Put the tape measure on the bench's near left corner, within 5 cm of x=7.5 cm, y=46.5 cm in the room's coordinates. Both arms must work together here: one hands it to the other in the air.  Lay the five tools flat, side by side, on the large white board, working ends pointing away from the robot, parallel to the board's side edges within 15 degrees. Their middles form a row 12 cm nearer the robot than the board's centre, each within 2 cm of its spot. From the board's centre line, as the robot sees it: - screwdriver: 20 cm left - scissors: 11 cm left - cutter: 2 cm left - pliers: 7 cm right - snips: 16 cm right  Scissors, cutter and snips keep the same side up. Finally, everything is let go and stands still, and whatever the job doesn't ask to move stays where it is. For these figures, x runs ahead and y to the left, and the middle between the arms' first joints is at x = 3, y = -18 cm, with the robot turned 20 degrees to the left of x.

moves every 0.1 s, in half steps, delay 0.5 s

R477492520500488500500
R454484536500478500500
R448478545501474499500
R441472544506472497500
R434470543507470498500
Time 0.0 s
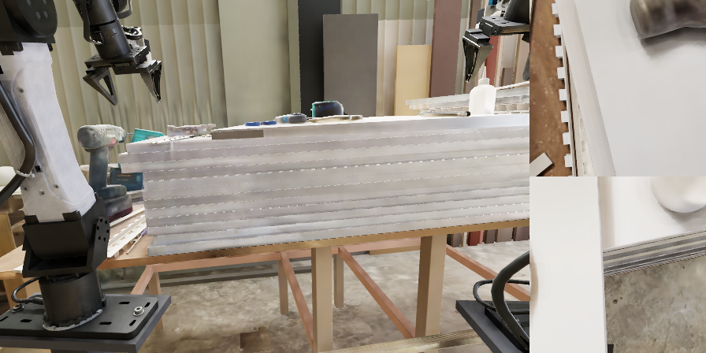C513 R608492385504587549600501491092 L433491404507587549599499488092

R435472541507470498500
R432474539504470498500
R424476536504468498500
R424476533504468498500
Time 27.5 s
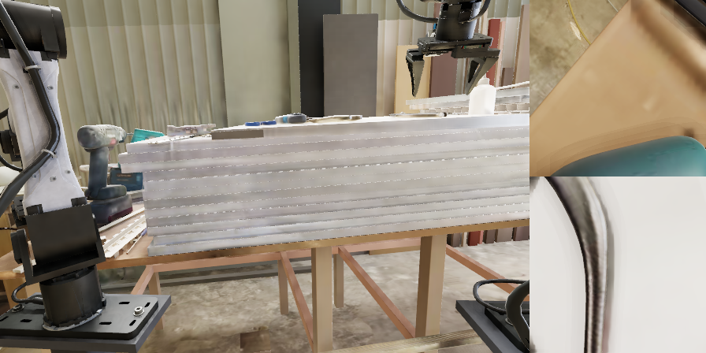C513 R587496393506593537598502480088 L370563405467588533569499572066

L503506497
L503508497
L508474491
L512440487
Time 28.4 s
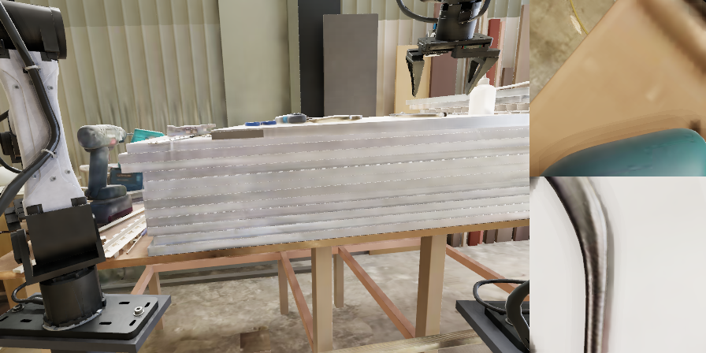C513 R587496393506593537598502480088 L373564401471591528569500573090

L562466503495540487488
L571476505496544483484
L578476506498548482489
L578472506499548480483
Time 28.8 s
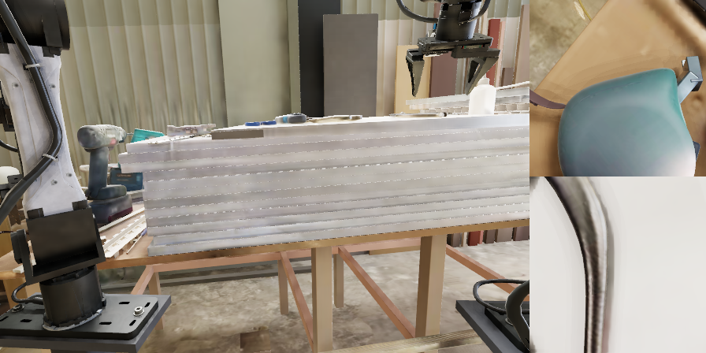C513 R587496393506593537598502480088 L376548398472592527571501571082

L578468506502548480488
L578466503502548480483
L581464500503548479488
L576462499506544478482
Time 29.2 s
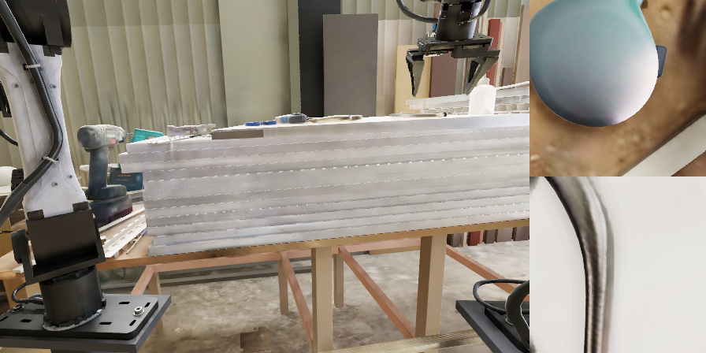C513 R587496393506593537598502480088 L386548393486597521582499557060

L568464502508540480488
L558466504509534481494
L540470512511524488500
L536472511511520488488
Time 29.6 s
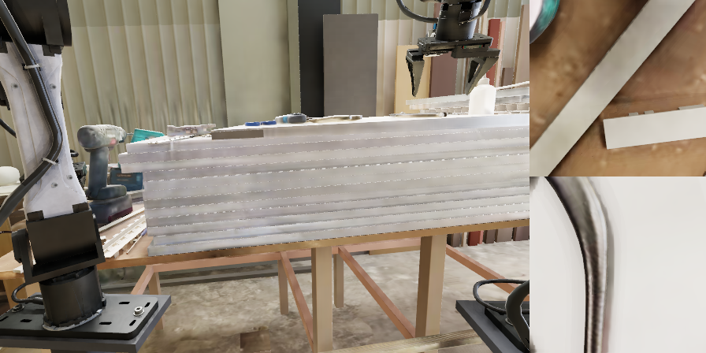C513 R587496393506593537598502480088 L396546390501599516591493541040

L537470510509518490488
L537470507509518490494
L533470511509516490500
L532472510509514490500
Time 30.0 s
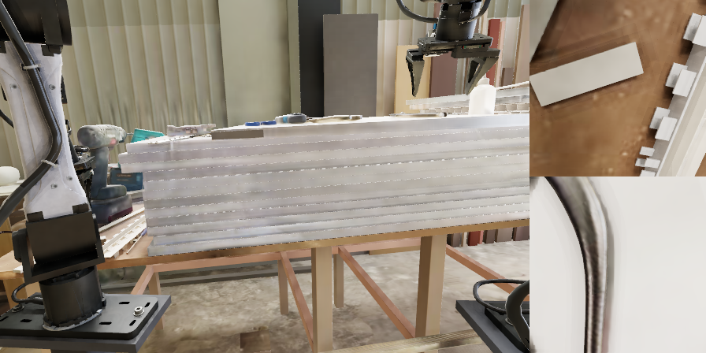C513 R587496393506593537598502480088 L405544387514598513596484524025

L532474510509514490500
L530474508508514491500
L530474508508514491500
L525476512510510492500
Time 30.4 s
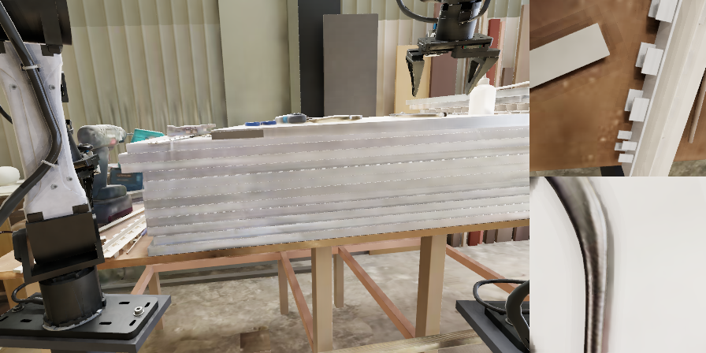C513 R587496393506593537598502480088 L409543385518598511596480518013

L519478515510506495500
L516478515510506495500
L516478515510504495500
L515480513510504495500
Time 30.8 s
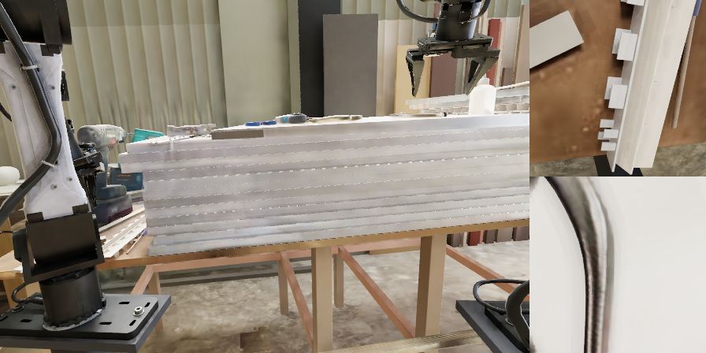C513 R587496393506593537598502480088 L411542384522597510596477514013

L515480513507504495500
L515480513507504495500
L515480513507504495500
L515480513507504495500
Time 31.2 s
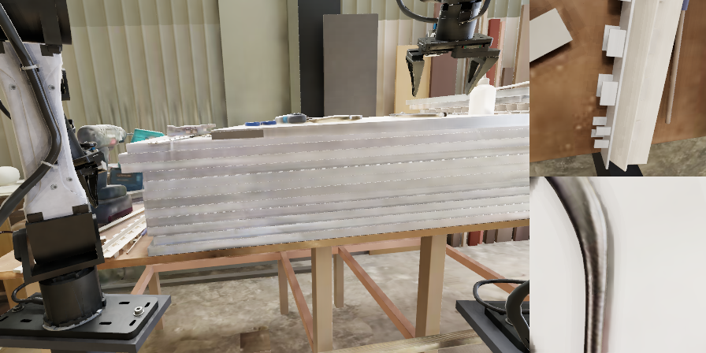C513 R587496393506593537598502480088 L412542384523597510596476512013

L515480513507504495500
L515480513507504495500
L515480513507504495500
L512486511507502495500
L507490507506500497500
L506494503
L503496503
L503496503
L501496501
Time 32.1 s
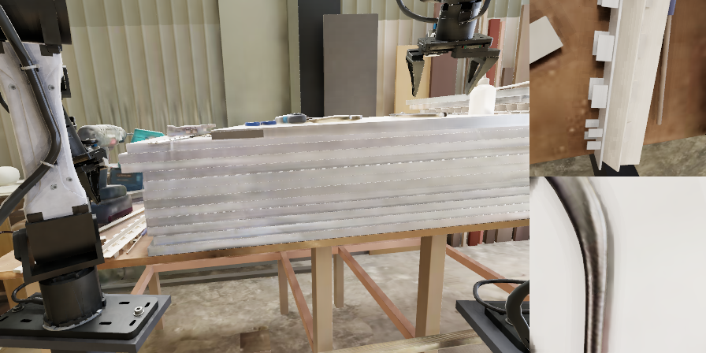C513 R587496393506593537598502480088 L413540386524596512596475510013

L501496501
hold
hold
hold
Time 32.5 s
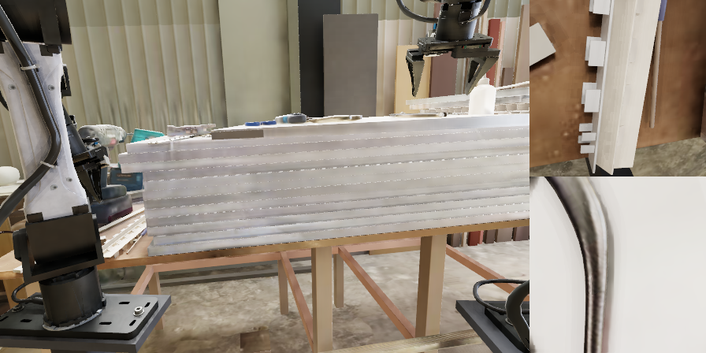C513 R587496393506593537598502480088 L413539386525596513596474510013

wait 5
R490498526501490499500
R478498553501480499500
R470496575503472500500
R464490581506468503500
R468500565509474502500
R473514554510480504500
R478522534507488504500
R480532517502490504500
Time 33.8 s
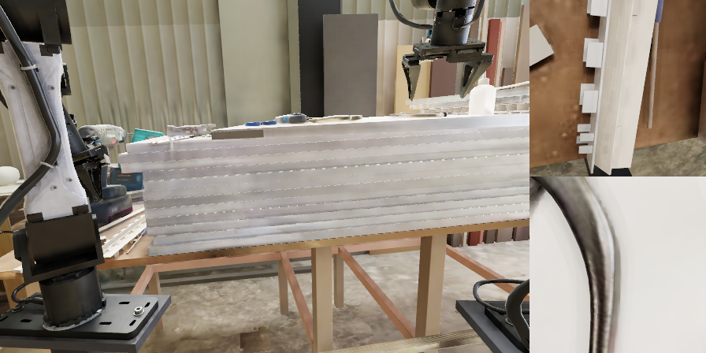C513 R587498398506594534599500483088 L414539386525596513596474510013

R482528508502494504500
R482520505503494506500
R483510501504494504500
R484510499503494506500
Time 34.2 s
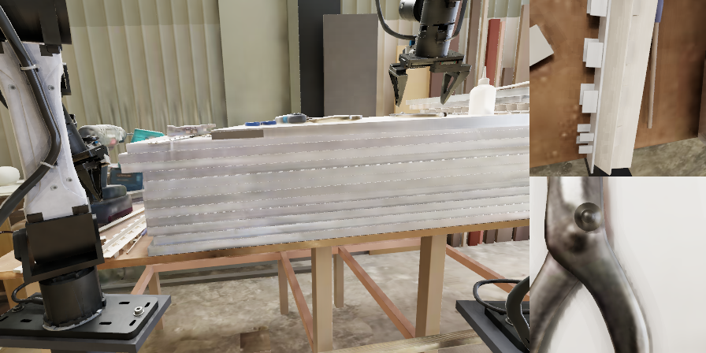C513 R585501409504593537600499493088 L414539386525596513596474510013

R484510499502496504500
R484510499
R484510499499496504460
R484510499497496503460
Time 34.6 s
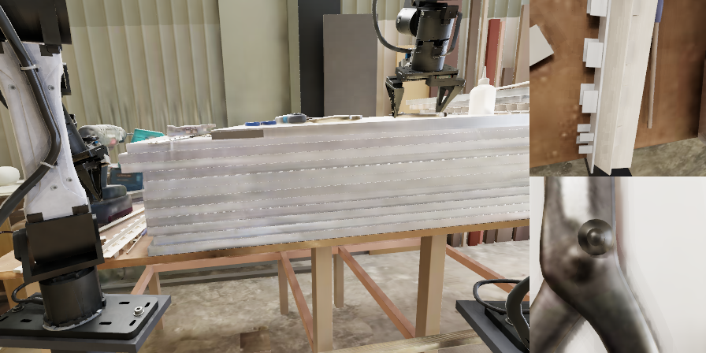C513 R584506410503593536600499494088 L414539386525596513596474510013

R486510498497496503460
R484510497496496504460
R484510497496496504460
R484510499496496504460
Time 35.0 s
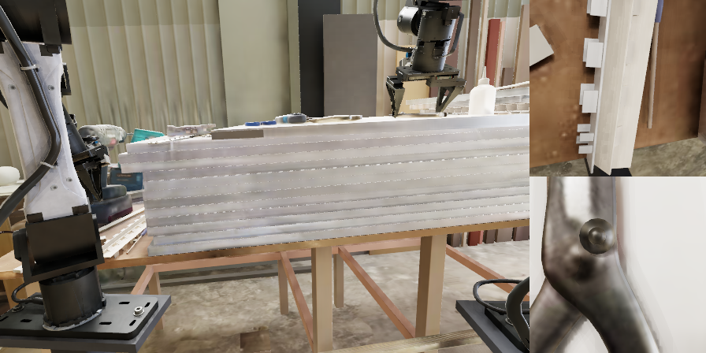C513 R584506410503592539600499494066 L414539386525596513596474510013

R484488497496496504490
R484464497496496504490
R486440512
R489424527506500505490
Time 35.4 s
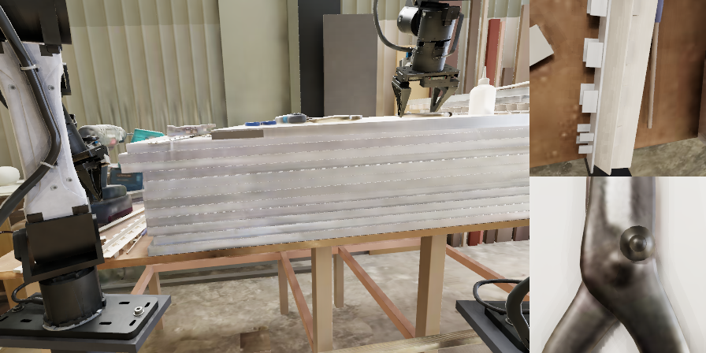C513 R585506410503592539600499494063 L414539386525596513596474510013

R487442535514500505490
R489466527516500506490
R489484515513500506490
R488490516512500505490
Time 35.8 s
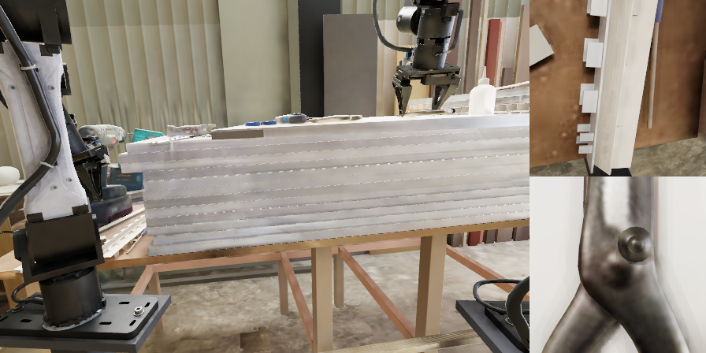C513 R585504408504595531600498494063 L414539386525596513596474510013

R491498510509500505490
R492496509509502505490
R490492508509500505490
R489482503510500507490
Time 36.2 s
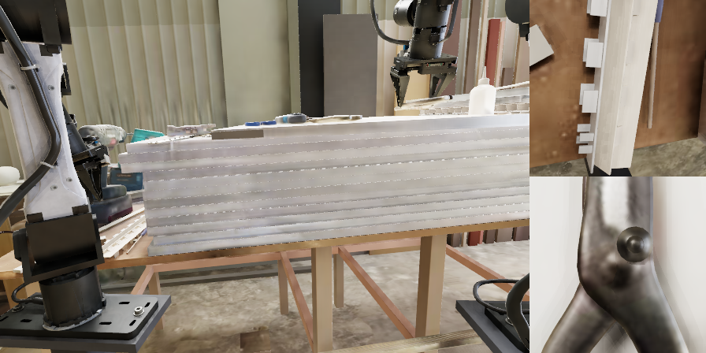C513 R584500412503594533600498494063 L414539386525596513596474510013

R489478503512500505490
R489476503512500505490
R489474503512500505490
R489472503513500506490
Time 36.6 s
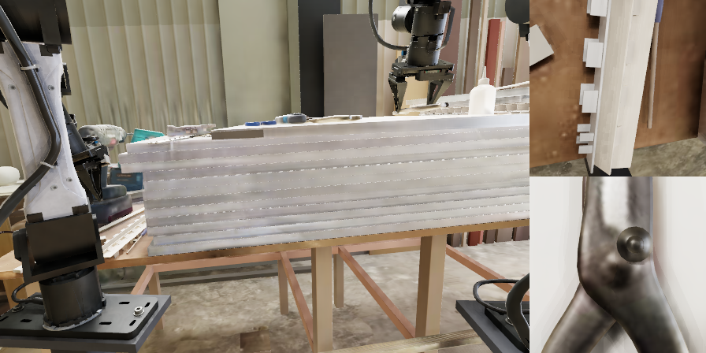C513 R584503413503595532600498494063 L414539386525596513596474510013

R489472503513500506490
R490472502512500505490
R490470502512500505490
R490470502512500505490
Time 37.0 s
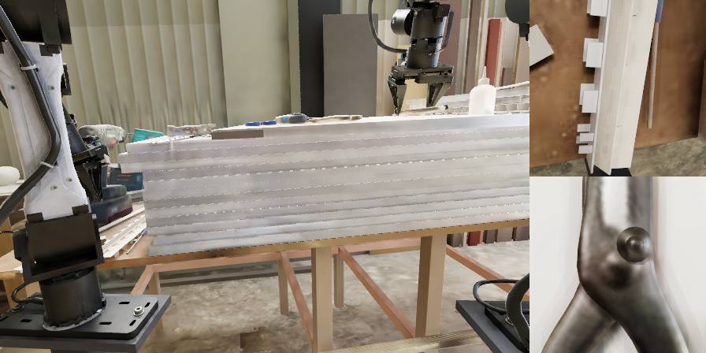C513 R584505414503595532600498494063 L414539386525596513596474510013

R490470502513500506490
R490470502513500506490
R490470502512500505490
R489470501512500505490
R487478502513500506490
R487488502513500506490
R486494501510500507490
R486498495509500505490
R486496495506500505490
R486496495503500506490
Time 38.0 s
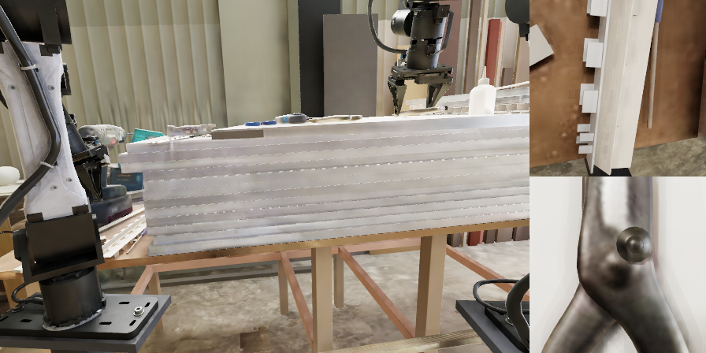C513 R584505414503595533600498494063 L414539386525596513596474510013

R486494495503500506518
R486494495503500506518
R486494495503500506516
R486494498
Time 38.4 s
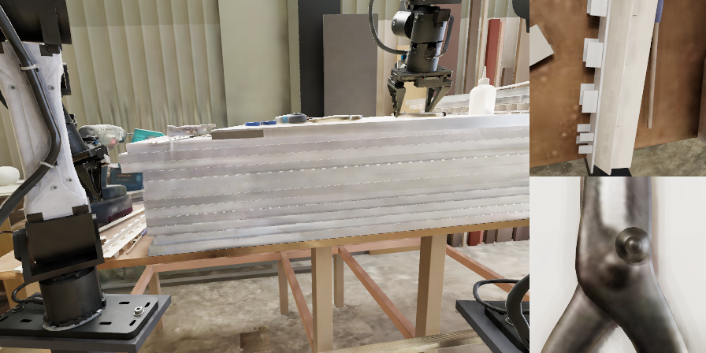C513 R584506415503593536600499494063 L414539386525596513596474510013

R486494498
R486494498
R486458498506498505500
R487420496509498505500
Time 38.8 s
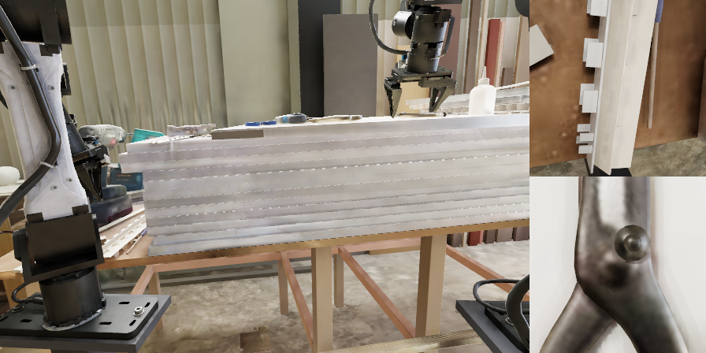C513 R584506414503593536600499493079 L414539386525596513596474510013

R463398502514492505500
R439402507517486505500
R416442500512478505490
R408470497509476505490
R406486490504474504495
R433488493504482504500
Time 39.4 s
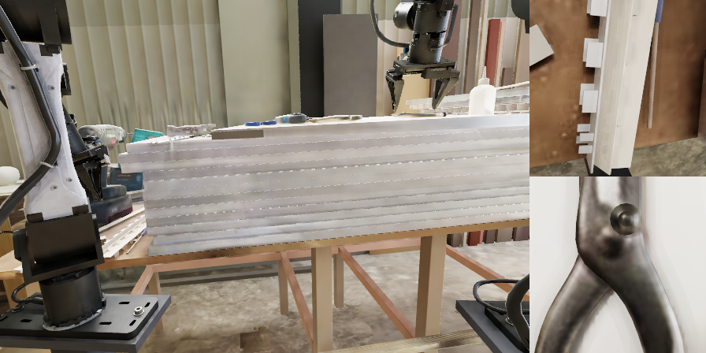C513 R584497412503593537600500494080 L414539386525596513596474510013

R436488488504484504492
R430486482504482504492
R411486476504476504500
R437486483506482503500
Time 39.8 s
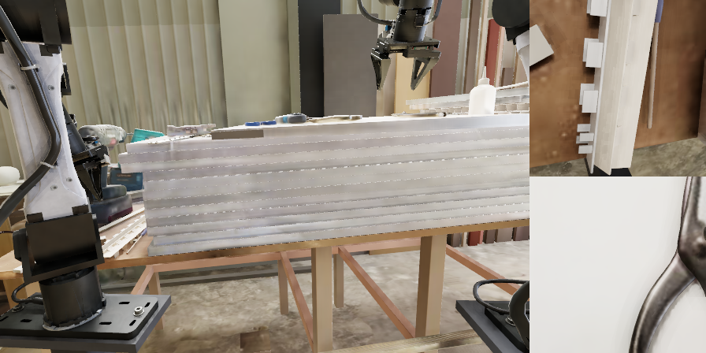C513 R570491411497591540600500508070 L414539386525596513596474510013

R441486479506484503493
R435484473506482503493
R419484464506476503500
R444484476507484504500
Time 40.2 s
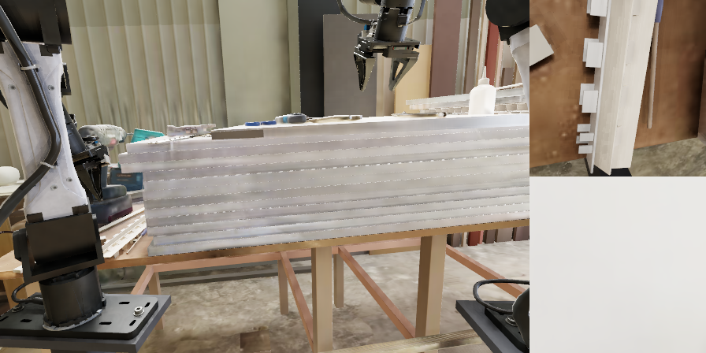C513 R558491408491592539598501520063 L414539386525596513596474510013

R448484474507484504493
R446484470507484504493
R440484462506482503500
R449484467506484505500
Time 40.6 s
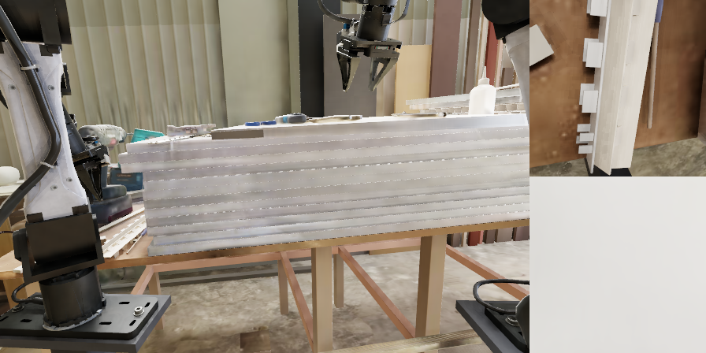C513 R549491404487592538596501529057 L414539386525596513596474510013

R471482479506492505500
R480494490503496503500
R484500494501496501500
R483506495
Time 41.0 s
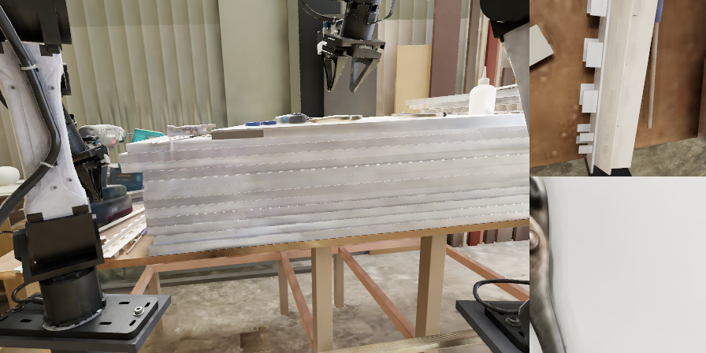C513 R538491399483591536591501541050 L414539386525596513596474510013

R483508498500496500500
R483506498
R484506499500496500500
R483512501
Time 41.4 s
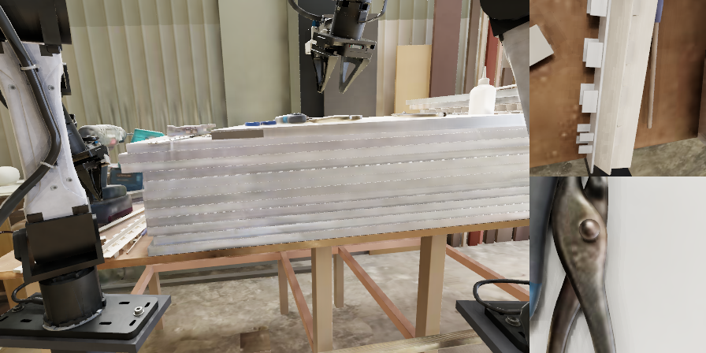C513 R534492396481592535589501545050 L414539386525596513596474510013

R482514502499496499500
R483512501
R486506501
R487502502
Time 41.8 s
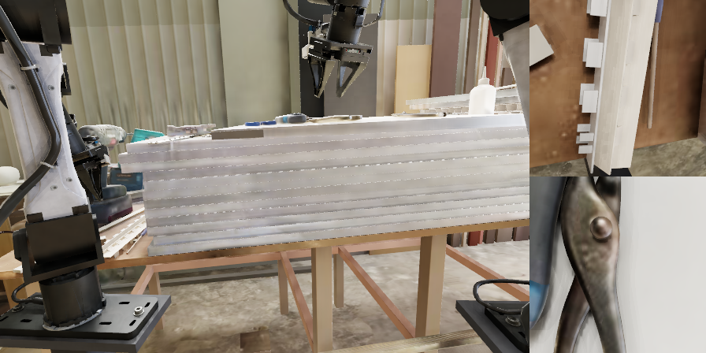C513 R533494396482592534589501546050 L414539386525596513596474510013

R489502501
R489502501
R489502501
R489502501
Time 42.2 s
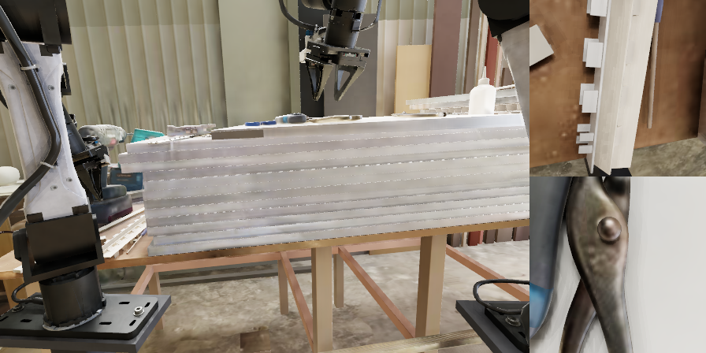C513 R532495396482593533588500547050 L414539386525596513596474510013

R490500502
R490502502
R489500501
R490502502
R490500502
R490502502
R490500502
R482518514
R476536527503498503500
R476548527
R483548519
R491532510
R494520503
R497510500
R499512499
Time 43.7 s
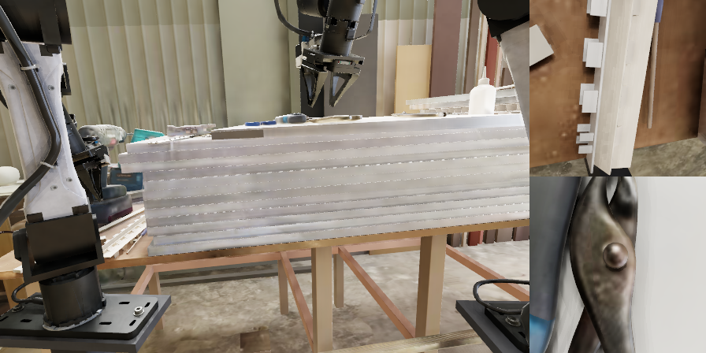C513 R530499399481592534588501547050 L414539386525596513596474510013

R497512500
R496512499
R496512499499498499460
R496512499499498499460
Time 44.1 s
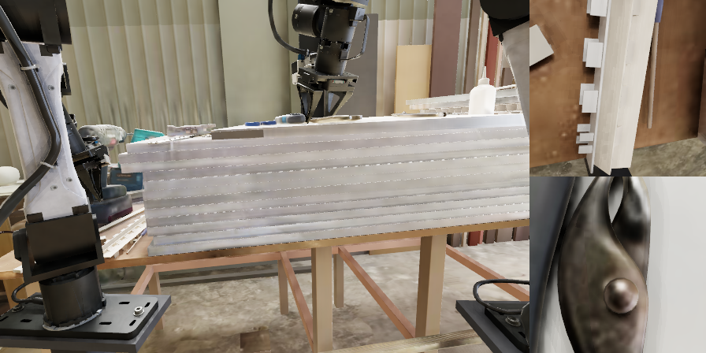C513 R528506401481592534588500547050 L414539386525596513596474510013

R497512497497498500468
R497512497497498500468
R496512496496498499468
R498484496497498500490
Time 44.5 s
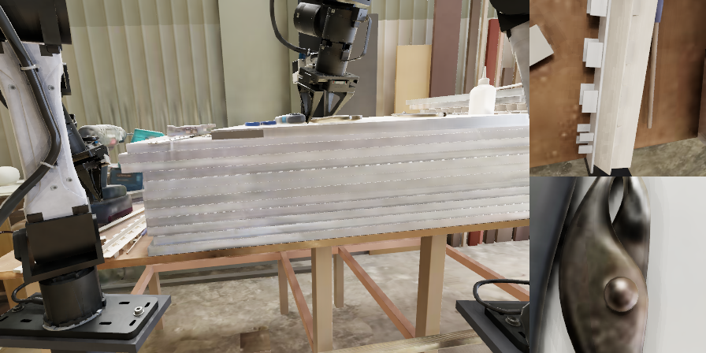C513 R529506401481591536588500547033 L414539386525596513596474510013

R500454494
R507424504502504504490
R511404518509508508490
R531418534513522512490
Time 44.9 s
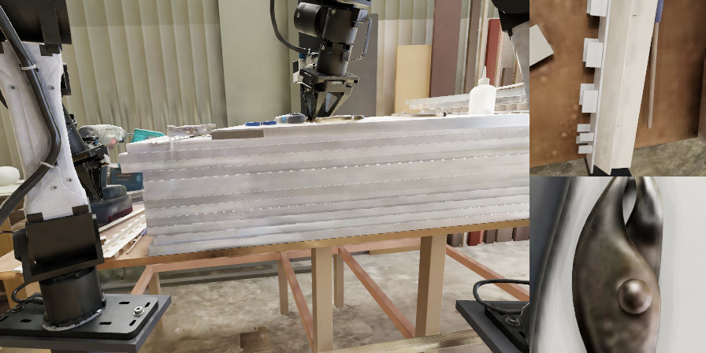C513 R529506401481591536588500547033 L414539386525596513596474510013

R553446546513534512490
R550470537509530508490
R556476537507534507490
R563476541510536507490
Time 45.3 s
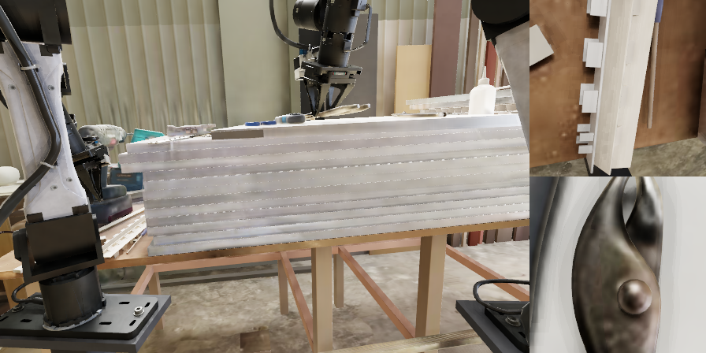C513 R531501399485594531588498547033 L414539386525596513596474510013

R554476536510532507490
R560476538512536505490
R563476541512538505490
R554476536512532505490
